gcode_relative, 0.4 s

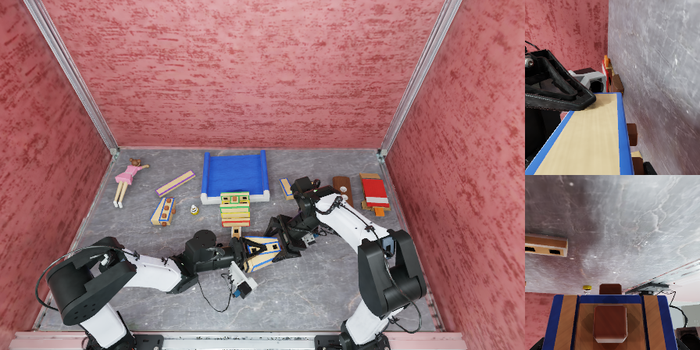R 238 -90 124, -21 66 -72, -95 -31 0, 73. L 229 -57 112, 27 -93 -26, -6 25 -97, 44. Camera -126 -62 893, 64 0 -77, 0 -100 0

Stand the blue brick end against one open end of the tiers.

T1 G91 G1 X-0.6 Y1.0 Z1.1 A0.5 B0.0 C0.0 S32.8
T2 G91 G1 X-1.0 Y4.1 Z1.7 A0.0 B0.0 C0.0 S68.9
